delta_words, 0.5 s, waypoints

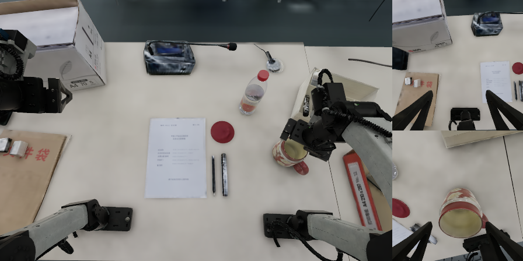R 316 622 177, 0 100 3, 86 2 -51, 93. L -340 405 232, 1 88 48, 100 1 -4, 94. Camera 728, 0 94 34, 100 0 0

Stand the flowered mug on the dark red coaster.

R down 12 near 4 tipnear 2 ccw 1 open 1 L right 0
